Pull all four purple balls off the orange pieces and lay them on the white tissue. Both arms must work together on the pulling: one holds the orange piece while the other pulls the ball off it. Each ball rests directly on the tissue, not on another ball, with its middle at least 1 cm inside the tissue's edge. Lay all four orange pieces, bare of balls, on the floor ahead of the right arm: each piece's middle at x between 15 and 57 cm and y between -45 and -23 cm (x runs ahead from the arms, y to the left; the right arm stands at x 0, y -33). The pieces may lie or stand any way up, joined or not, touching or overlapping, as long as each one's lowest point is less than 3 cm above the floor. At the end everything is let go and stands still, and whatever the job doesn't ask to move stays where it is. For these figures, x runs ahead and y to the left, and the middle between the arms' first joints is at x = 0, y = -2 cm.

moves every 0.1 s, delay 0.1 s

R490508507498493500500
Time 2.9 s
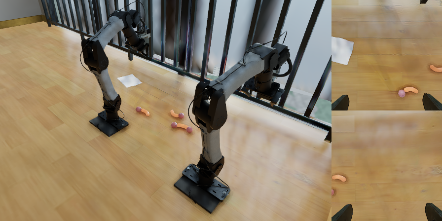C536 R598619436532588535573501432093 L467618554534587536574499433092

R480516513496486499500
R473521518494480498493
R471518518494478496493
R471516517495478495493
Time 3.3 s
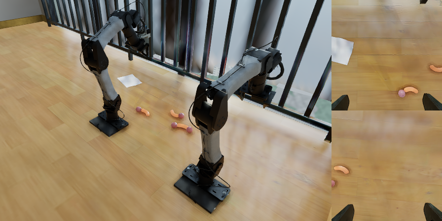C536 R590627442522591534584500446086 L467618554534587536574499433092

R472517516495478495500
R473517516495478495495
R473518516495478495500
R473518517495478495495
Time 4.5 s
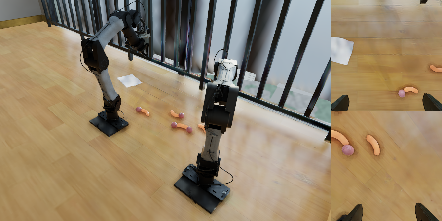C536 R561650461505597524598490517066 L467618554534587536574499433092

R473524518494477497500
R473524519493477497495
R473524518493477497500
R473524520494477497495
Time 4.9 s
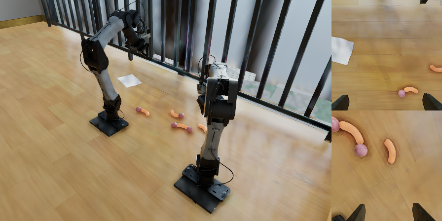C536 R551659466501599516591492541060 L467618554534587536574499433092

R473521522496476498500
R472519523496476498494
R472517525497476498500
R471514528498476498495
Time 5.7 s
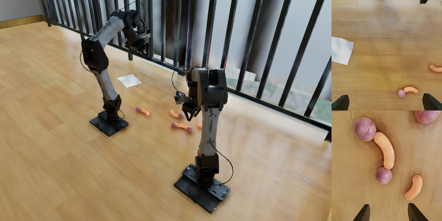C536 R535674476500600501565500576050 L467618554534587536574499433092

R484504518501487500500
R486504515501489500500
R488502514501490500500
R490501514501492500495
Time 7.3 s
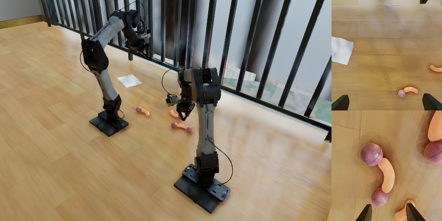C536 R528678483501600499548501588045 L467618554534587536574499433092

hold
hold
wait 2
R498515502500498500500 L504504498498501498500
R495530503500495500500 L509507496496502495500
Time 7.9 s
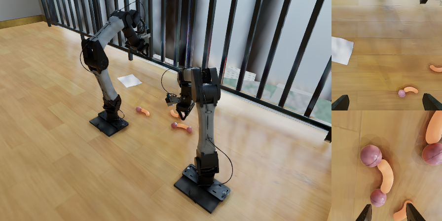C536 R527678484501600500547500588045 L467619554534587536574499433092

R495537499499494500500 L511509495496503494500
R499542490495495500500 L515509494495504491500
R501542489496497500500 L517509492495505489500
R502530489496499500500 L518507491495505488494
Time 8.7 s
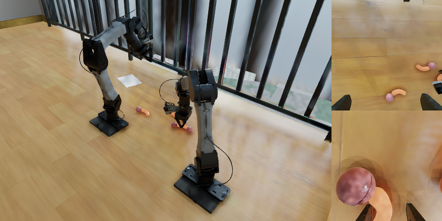C536 R526693486500600500542499591045 L475627551547585522568481429087

R501505491 L514503491496504490500
R501503494 L514504491495504490495
R500501497 L514503491495504490495
L515503491495504490500
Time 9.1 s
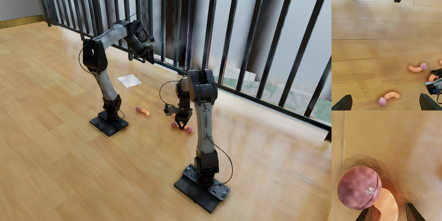C536 R526694484501600498542501591045 L479631549554583516564472428083

L515503491496504489500
R500498500500500500460 L514503491496505489500
R500498500500500500460 L514503490495505490500
R500498500500500500480 L514502490495505490495
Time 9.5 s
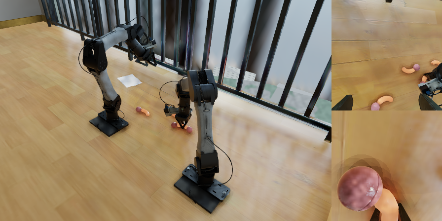C536 R526694484501600498542501591020 L482634548560579510559464428083

R500499500500500500481 L515502491496505489500
R500484500500501501481 L515504491495504489500
R499469501500501502481 L515504490495504490500
R498456507502502502490 L514502490495504490500
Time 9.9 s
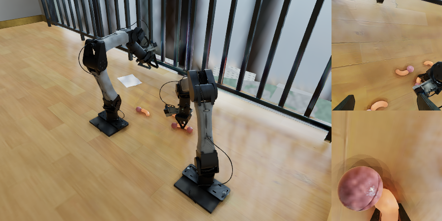C536 R527694481501600493542506591020 L486637547566575505555456429078

R495452521505507508490 L514502489495505490500
R494457526503513513490 L514502489495506490500
R495469526500517517490 L515503488494506490495
R496480525498520518490 L516503489494506490495
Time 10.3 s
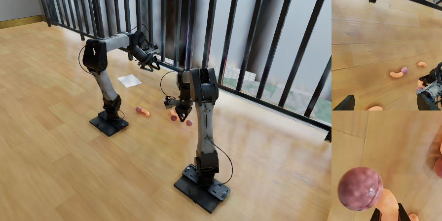C536 R525680486492600494548509587020 L489640546572570500549449429076

R494492522494520519490 L516505488494506490500
R493497519492520519490 L516506489493506490500
R492496520493520519490 L516507488493506491500
R493494521493521520490 L516506488493506491500
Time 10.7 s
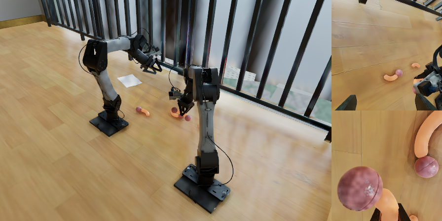C536 R525678491474596491561524576020 L493642544577564494542442430074

R493493521493521520490 L516506488492506491495
R493494521493521520490 L515507488492505491495
R493493521493521520490 L515507488492506491500
R493492521492521520490 L514507487492506491500
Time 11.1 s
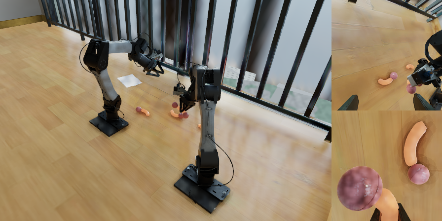C536 R524676496455589492569540561020 L497645542581557489535436432070

R493492521492521521490 L515506488492506491500
R494492521492521521490 L514507487492506491500
R494492522492521521490 L514507487492506491495
R494491523492520521490 L513507487491506492495
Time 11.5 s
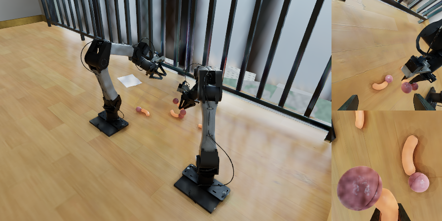C536 R522675500439579496570557543020 L501648541585550483528430434067

R495490524492520521490 L513506487491506492500
R495490524492521521490 L513506487491506492500
R496490523492521521490 L513507487491506492500
R496490520490521522490 L512508486491506492500
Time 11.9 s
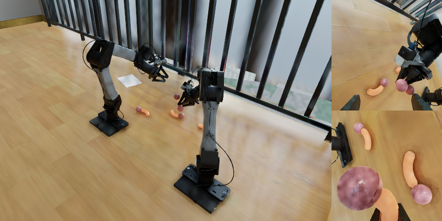C536 R521672507426567507566570528020 L505651540588542478520425436065

R497493515487520522490 L512508486491506492495
R497492514487520522490 L511507486490507493495
R497491514487520523490 L511507486490507493500
R498487511486519522490 L510507486491506493500
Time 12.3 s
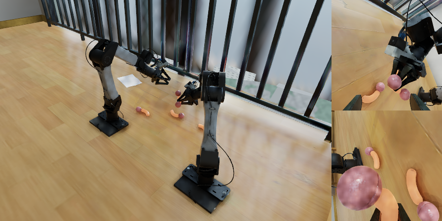C536 R520674514417553518555583511020 L508654538590534473511421439061

R499481506488514518490 L507505487492505495500
R500475506490512515490 L505505487491505497500
R501474508494512514490 L506504489493505497500
R502477508494512514490 L506504489494505496500
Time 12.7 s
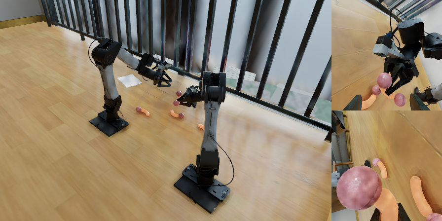C536 R519673517414543526544590499020 L511656537591528469506418443061

R502480504492510513490 L505504490494505497500
R502483504491509512490 L505504490494505497500
R503483505492509512490 L505504490495505496500
R503482503494507509490 L503503490495504498500
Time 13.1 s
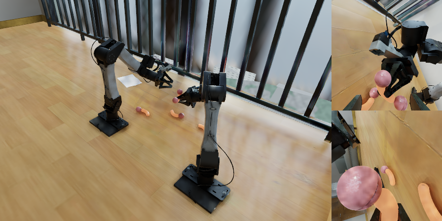C536 R518672519412535533534594492020 L513657536592523467501417444061

R503483500494505507490 L501503490495504500500
R504484500497503504490 L501501492497504499500
R504484500500501503490 L501501493498503499500
R504485500 L501500493498503499500
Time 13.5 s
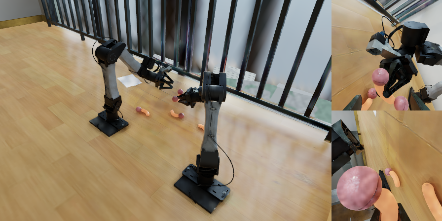C536 R518672519412534534530594484020 L513658535591523466501415447061

R504485500 L501500493499503499500
R504487501 L500500494499503499500
R502491501 L500500497
R501496501
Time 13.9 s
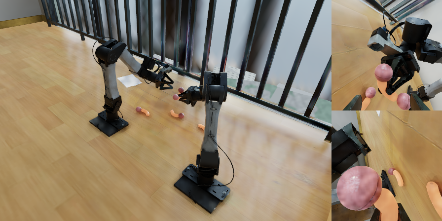C536 R519668519412532535528595486020 L513658534591522464500414449061

hold
hold
hold
R500499502
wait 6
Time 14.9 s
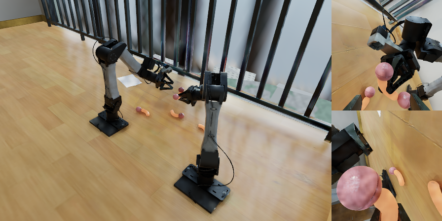C536 R519668519412531535528595485020 L513658534590521463499414449061

hold
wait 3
L514503496
L528506492
L530510491497498503500
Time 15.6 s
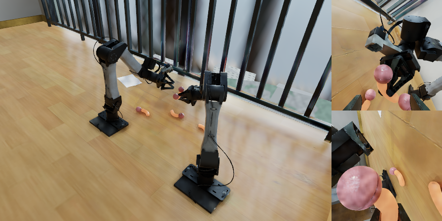C536 R519668519412531535528595486020 L517657532590519461494417444061

L529512493494496505500
L530510496495494504500
L522506500496495504500
L513502506496494504500
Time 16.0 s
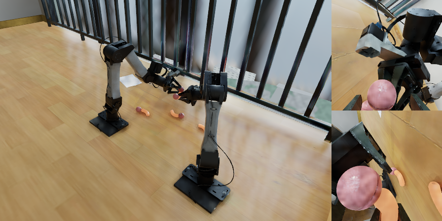C536 R519668519412531535528595486020 L525662526589521459496415447061

L507495510498495502500
L506494509499496501500
L505494508500497500500
L505495507500497500500
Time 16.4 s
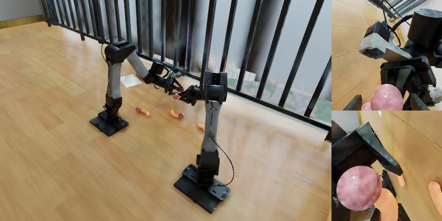C536 R519668519412531535528595486020 L526662527590522462498415448061

L504496506
L502498504
L501499502499499500460
L500500501499500501460
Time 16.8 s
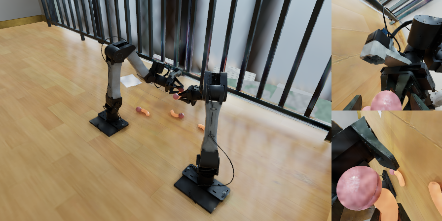C536 R519668519412531535528595486020 L527661529590522463499415448039

L500500500500500500462
L500500500500500500469
L499500500500500500469
L499500500500500500469
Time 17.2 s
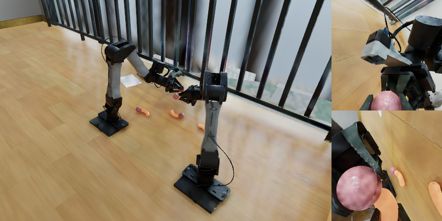C536 R519667519412531535528595486020 L527661529590522463500414448032

L502493506
L504486513
L496477523
R500502499 L486471530503500497490
R500505498 L473475536505495498490
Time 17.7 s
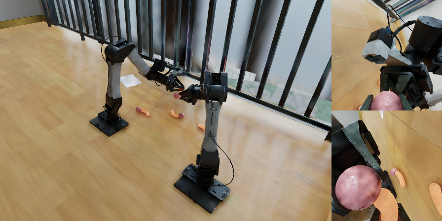C536 R519667520412531536529595488020 L527660530588525458503411455032

R501505496 L464477542508491499490
R506504496 L462481540510489500490
R503503496 L468488529510491503490
R499503495 L469492529510491505490
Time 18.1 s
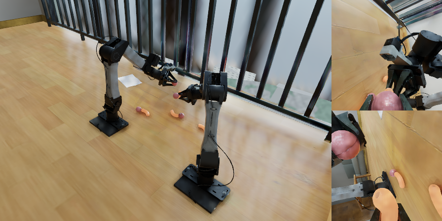C536 R520667521413532536529595487020 L515658542590531469516411457032

R498503495 L469495532510489507490
R498502496 L469495535511488507490
R498501498 L468496534510487508490
L467497534509487510490
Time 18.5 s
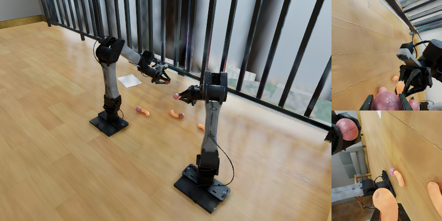C536 R519668520412532535528595485020 L505660552589543482533415459032

L467498534508487511490
L467498535509487511490
L466499534509487511490
L465500533507487512490
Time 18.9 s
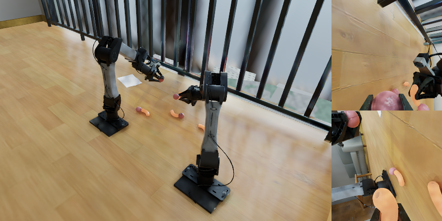C536 R519668519412532535528595485020 L495662561583555495550421465032

L465500533506487513490
L465501534506487513490
L464504534505486514490
L463507533504486514490
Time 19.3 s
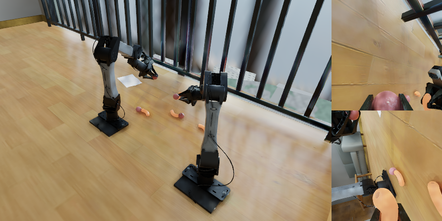C536 R519668519412532535528595485020 L485663571575566509565430471032

L462510533502486515490
L461511533501485515490
L461510533501485515490
L461510532501485515490
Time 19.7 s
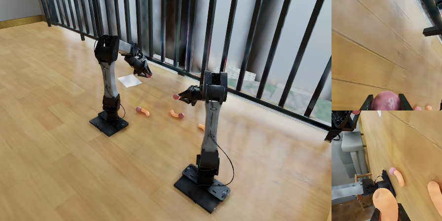C536 R519668519412531535528595486020 L474666581562576520578441481032

L460510532500484515490
L459510531499483515490
L459510531499483515490
L458510531499483515490
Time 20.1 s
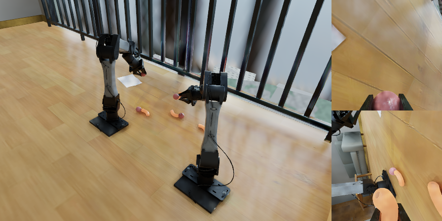C536 R519668519412531535528595486020 L464669591547584529588453493032

L458510530499483515490
L457511530499482516490
L457510529499482516490
L456510529499482516490
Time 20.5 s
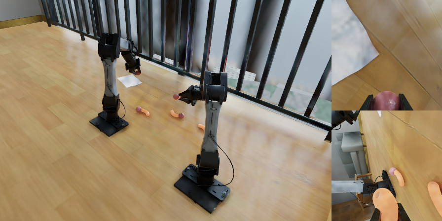C536 R519668519412531535528595486020 L453672601529589534594467507032

L455510529499481516490
L454510529499481516490
L454510527498481516490
L454510527499481515490
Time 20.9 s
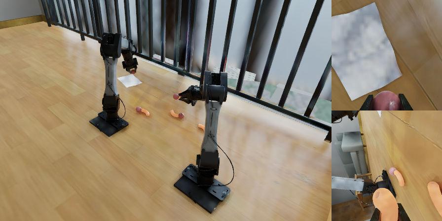C536 R519668519412531535528595486020 L443675611510593537596481522032

L454513527499482515490
L455516525499482515490
L459516521499484514490
L468526513499487511490
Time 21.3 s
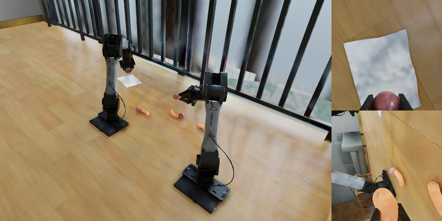C536 R519668519412531535528595486020 L432680620492593537593494536032

L475534507499490508490
L481531503499493506490
L484530496497495504490
L486528493497496503490
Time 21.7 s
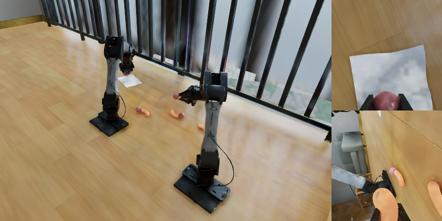C536 R519668519412531535528595486020 L429687624485592537591498541032

L488522493497497502490
L489517491497497502490
L489513492497497502490
L489511492497497502490
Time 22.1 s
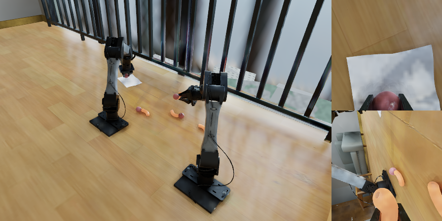C536 R519668519412531535528595486020 L429690624485591537591498542032

L489510493497497502490
L489510493497497502490
L491510494498497501490
L495508495
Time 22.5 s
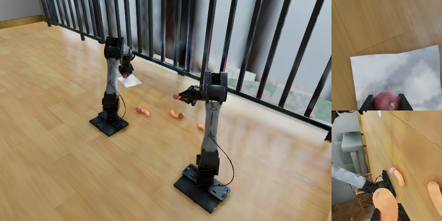C536 R519668519412531535528595486020 L427691622483592536590500543032

L498504498499499500515
L500500500500500500515
L500499501500500500513
hold
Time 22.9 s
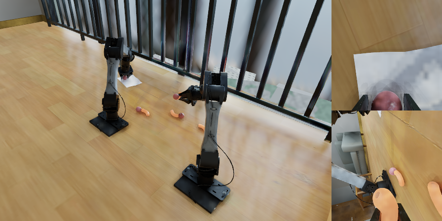C536 R519668519412531535528595486020 L426693622482592535590501544046

hold
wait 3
L501477500
L502455500
L511440495503500500500
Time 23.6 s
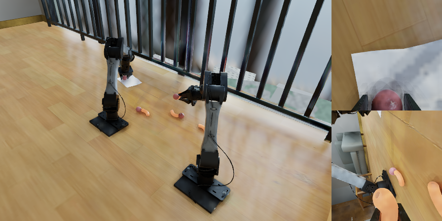C536 R519668519412531535528595486020 L426691619482594528590504544046

L521430491508500500500
L519441493509500500500
L517456500509501500500
L511475501505501499500
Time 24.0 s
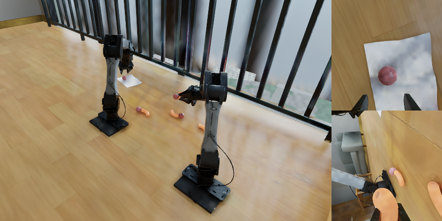C536 R519668519412531535528595486020 L429677617481593532589502545046

L507484500503501500500
L507484502504501500500
L507484502504502500500
L507484502504502499500
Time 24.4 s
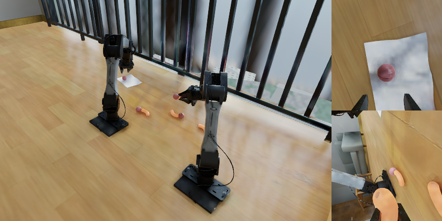C536 R519668519412531535528595486020 L429677616481593531589503546046

L505485502504501499500
L503489502503501499500
L502495501
hold
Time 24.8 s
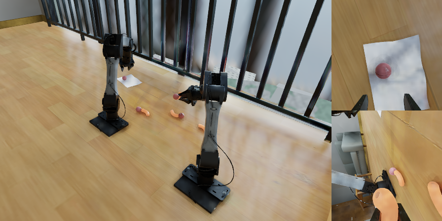C536 R519668519412531535528595486020 L430673616481592535589501545046

hold
hold
L510498489500504500500
L519496477501507500500
L524495466500509500500
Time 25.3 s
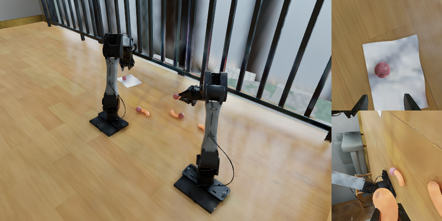C536 R519668519412531535528595486020 L433672614482591536590500543046

L525497462499510501500
L523501462498511501500
L522505462498511502500
L522505462498511502500
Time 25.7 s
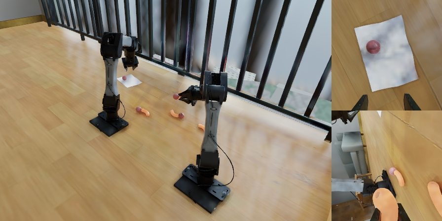C536 R519668519412531535528595486020 L442667603487591540594499533046

L523505462498511502500
L522504463498510502500
L521504463498510503500
L520505462498510503500
